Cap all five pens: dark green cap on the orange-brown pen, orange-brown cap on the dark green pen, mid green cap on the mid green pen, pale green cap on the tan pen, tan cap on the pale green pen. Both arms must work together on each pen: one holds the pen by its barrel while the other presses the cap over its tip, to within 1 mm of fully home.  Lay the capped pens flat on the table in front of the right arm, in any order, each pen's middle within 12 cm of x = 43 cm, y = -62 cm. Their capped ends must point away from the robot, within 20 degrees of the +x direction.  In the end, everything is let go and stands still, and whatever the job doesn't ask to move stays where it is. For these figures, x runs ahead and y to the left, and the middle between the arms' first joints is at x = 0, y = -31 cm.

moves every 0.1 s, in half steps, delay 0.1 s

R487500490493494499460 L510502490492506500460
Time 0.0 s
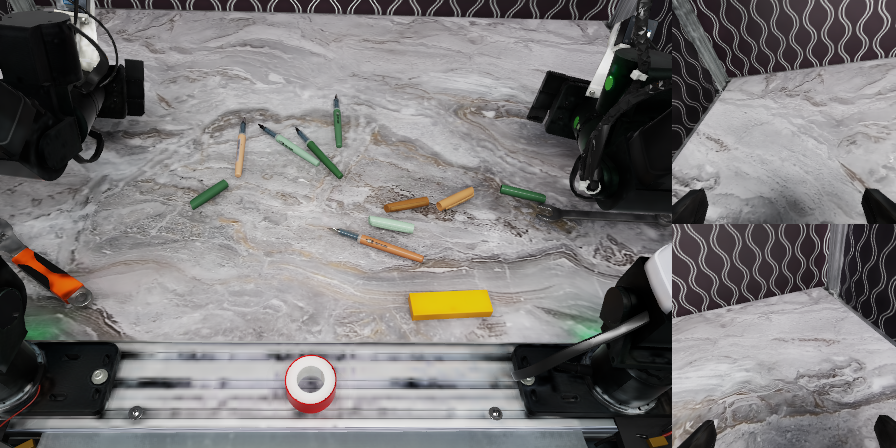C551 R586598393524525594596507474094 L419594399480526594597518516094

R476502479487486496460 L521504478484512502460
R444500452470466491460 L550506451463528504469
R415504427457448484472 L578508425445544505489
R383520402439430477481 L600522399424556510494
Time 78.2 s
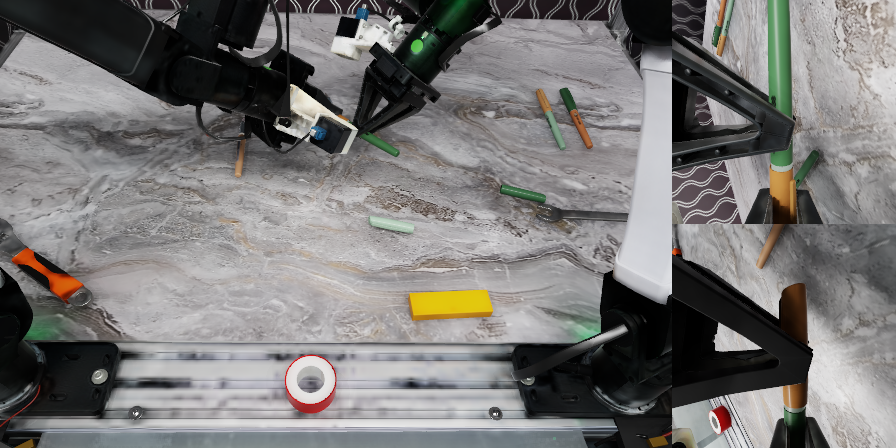C551 R509600372440574471552564556010 L502600381572559538461579453014

R481488529514500508490 L515502464496510496490
R481488529514502508490 L513502466494510494490
R481488529514502508490 L515502464494510494490
R479488527514502508490 L515502464494510494490
R481488529514502508490 L515502464494510494490
R481488529514502508490 L515502464494510494490
R481488529514502508490 L515502464494510494490
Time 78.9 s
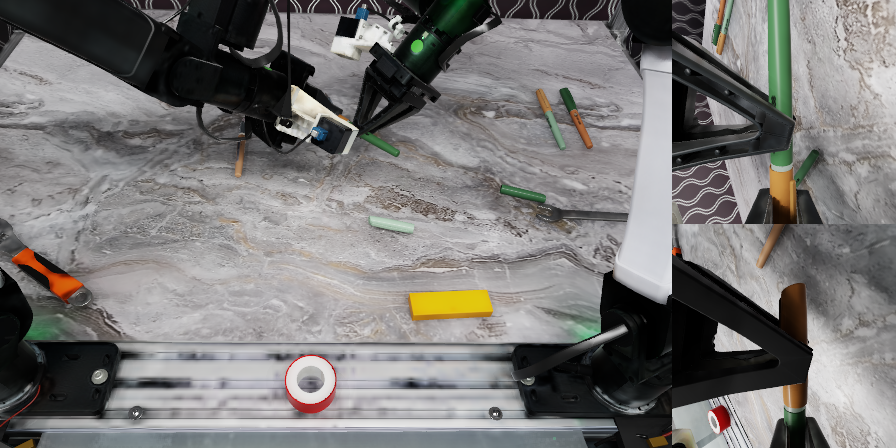C551 R509600372440574471552564556010 L502600381571558539461579453014

R481488529514502508490 L514502469496510496490
R479488530516502510490 L514502469494510497490
R479488530516502510490 L514502469494510497490
R470480543522500515490 L526500450491520495490
R461472555529500522490 L538496431488528489490
R446458573540498530490 L556492404484542485490
R431446592550498540490 L575488375480554481490
R426440601555496541490 L581486367477558481490
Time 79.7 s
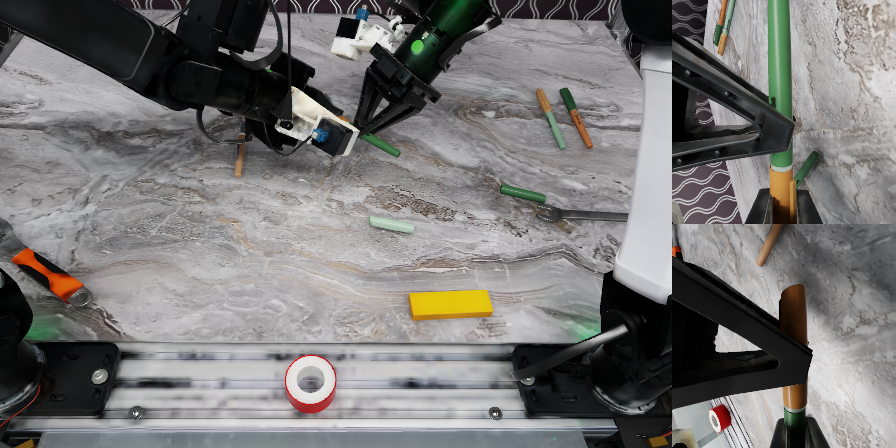C551 R509600372440574471552564556010 L502600380572558539462579453014

R423436606559496545490 L583486361476562479490
R426440601556496543490 L577486368477560481490
R428442598553496540490 L572486375480556481490
R449460570539498529490 L551492416486540486490
R470478543523500517490 L529496453491522492490
R477486533516500512490 L520498464494516494490
R483492523511500508490 L514500477497512497490
R482492524511500508490 L515500476496512496490
R482492524511500508490 L516500474496512496490
R481492523511500508490 L516498474496512496490
R481492523511500508490 L516498474496512496490
R481492523511500508490 L516498474496512496490
R482492524511500508490 L516498474496512496490
R482492524511500508490 L516498474496512496490
R482492524511500508490 L515498476496512496490
R488494516509500505490 L510500484497508497531
R493498507503500503490 L503500491499504499531
R497498503 L500500497500500500524
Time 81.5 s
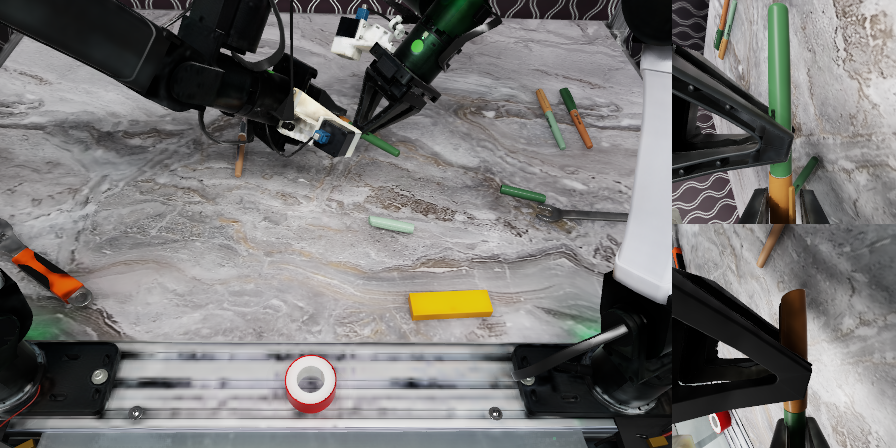C551 R508600373439574472552564557010 L504600378573558536461579453031

R505502489494500497490 L479502522503490503500
R504500490494500497490 L476500522503490503500
R503500489494500497490 L474496519503490503500
R507502490496500496490 L453482505500490503500
R510502493497502494490 L433464491499490504500
R540504505501510487490 L439460472482486507500
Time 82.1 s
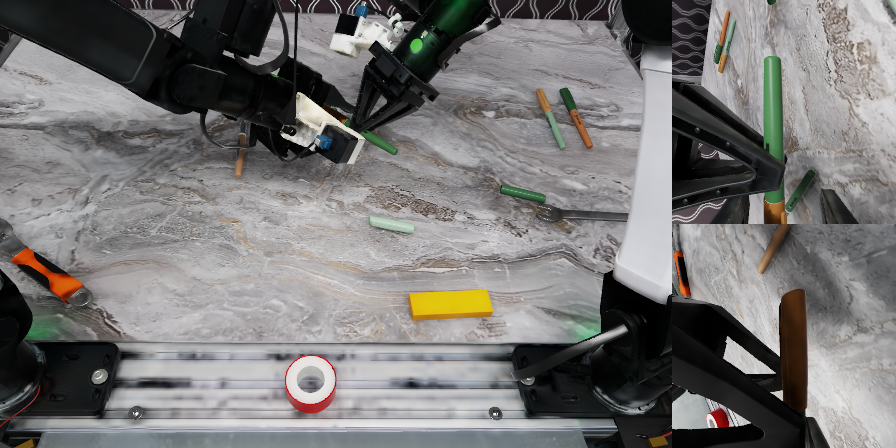C551 R508600373439574472551564557010 L504599375574558534460578453043

R568506516504518479490 L450466460463482512500
R617512537509532464490 L483500445434472525500
R650520552515544453490 L514520436413464536500
R671528559517552444490 L533530429408454550500
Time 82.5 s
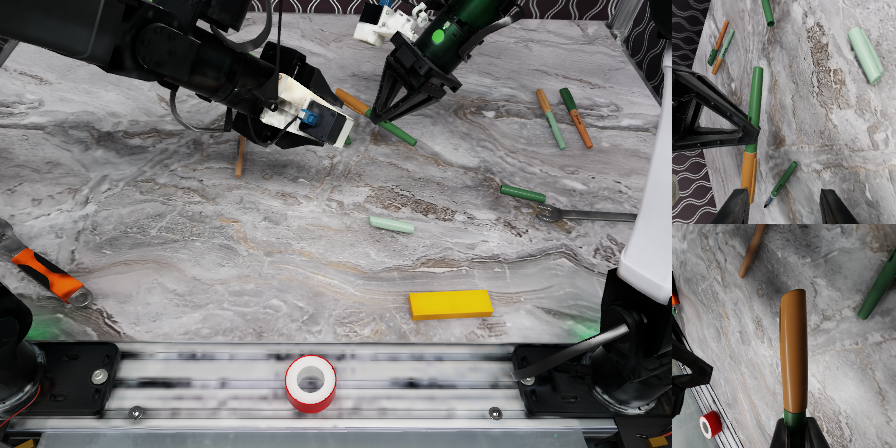C551 R517598378440578483561558554010 L502591367571565525460568438043

R677530559516554440490 L525554430404442566500
R678532563516558437490 L507570435415438577500
R680532564514560439490 L495572442431436581500
R679532561514562439490 L481574462451446572500
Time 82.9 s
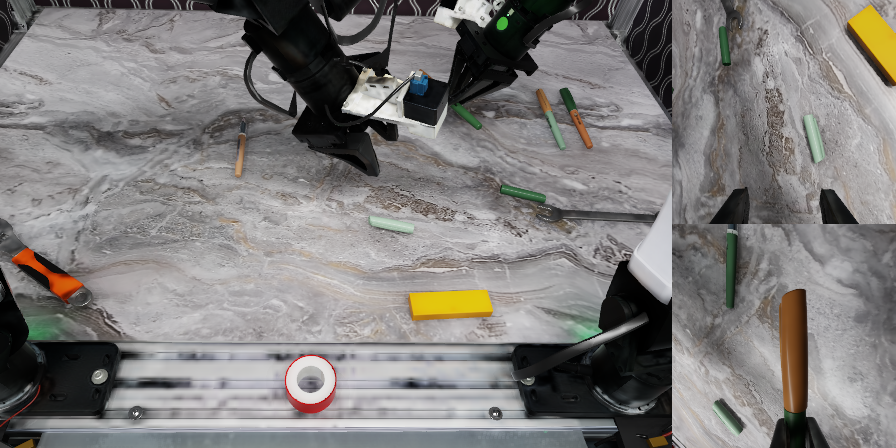C551 R543599388458591506585536538010 L516593353552585501460525412043

R677530561513562440490 L476576482467454563500
R652534555512556447490 L466574506483466547500
R631540551509548453490 L468566522494474533500
R594556541504536465490 L470546532502482521500
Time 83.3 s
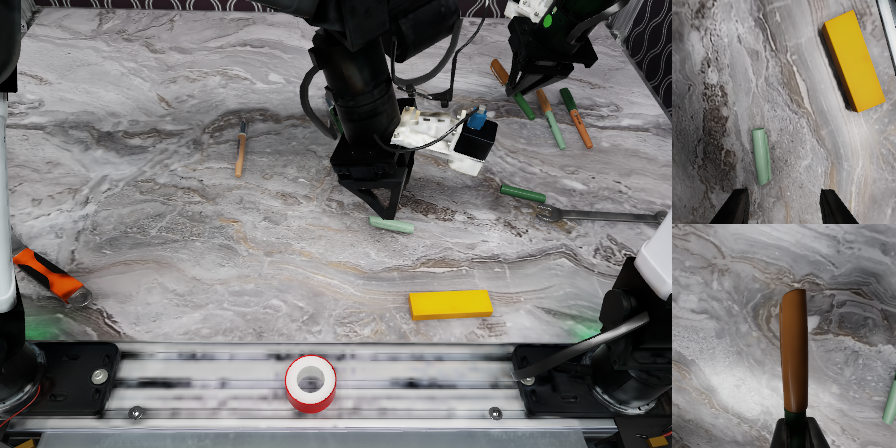C551 R566601398484596523598513513010 L518602346531594489472498404043

R567574531498526473490 L477532533506488517500
R543578519494516480490 L477528533506490514500
R530572509493510485490 L477528533506492514500
R524552504494508486490 L478526532507492513500
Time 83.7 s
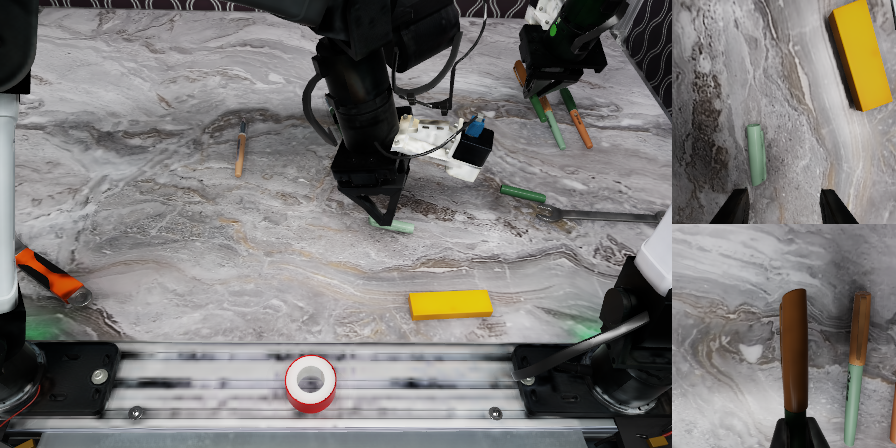C551 R573607403495596527600505503010 L517604346529595489475496403043

R521538501494508489490 L478524532507494513500
R520534497493506490490 L478524532507494513500
R518536493491506489490 L478524532507494513500
R520536491491506489490 L478524532507494513500
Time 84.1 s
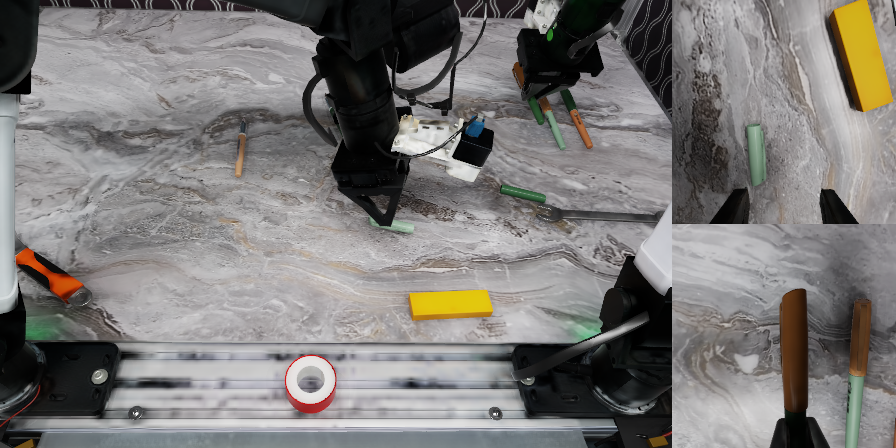C551 R574608404495596529600504503010 L517604346529595489475496403043

R520536491490506490490 L478524532507494513500
R518536490490506490490 L478524532507494513500
R518534490490506490490 L478524532507494513500
R520534491490506490490 L479520527506494511500
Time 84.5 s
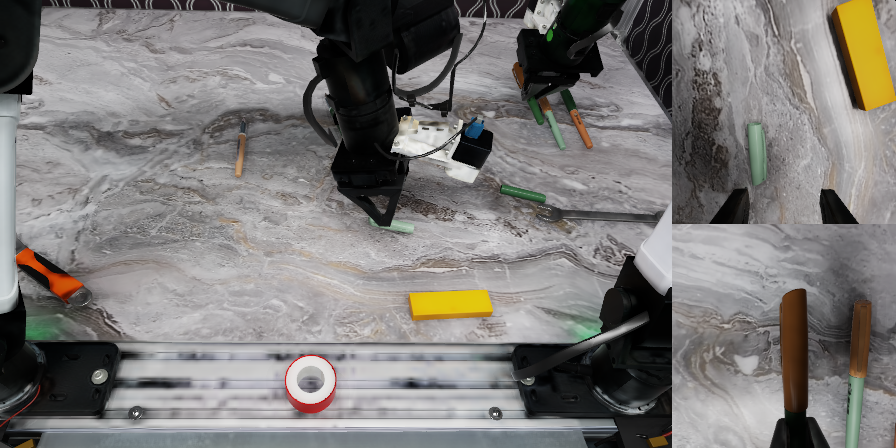C551 R574609404495596529600504503010 L517605346527596490476496403043

R520534491490506490490 L483512520506496508500
R521534490488506489490 L489504514504498504500
R521534490488506489490 L492500509
R521534490488506489490 L493500507
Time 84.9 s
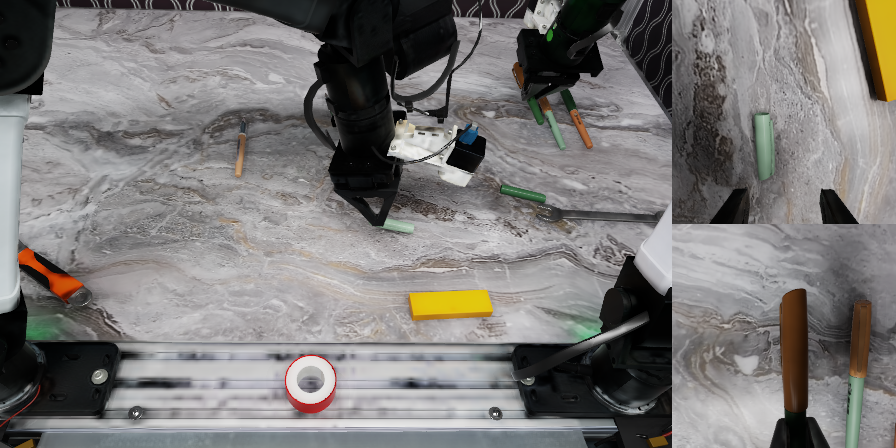C551 R574609404495596529600504503010 L515607348524597492477498403043

R520534491490506490490 L494500506
R520534491490506490490 L494500506
R517530491491506492490 L494500506
R514524491494504492490 L494500506
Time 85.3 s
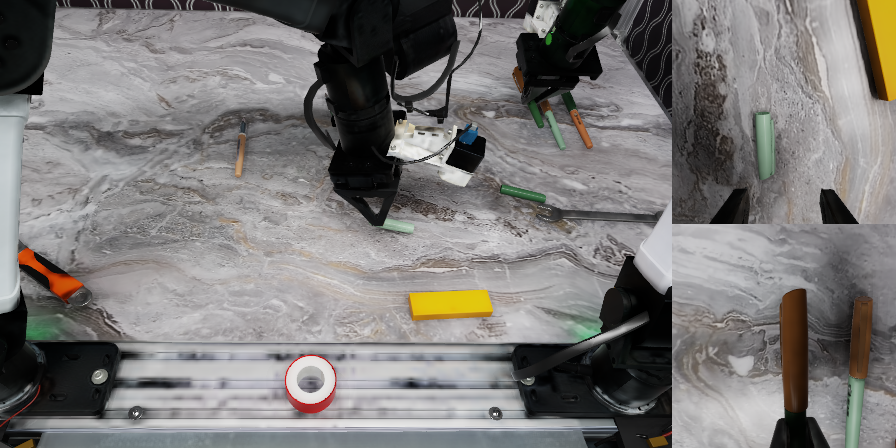C551 R574610404496596528600503502010 L515607348524597493477498403043

R513522493494504492490 L494500506
R513522493493504493490 L493500504
R513520493493504493490 L494500503
R513520493493504493490
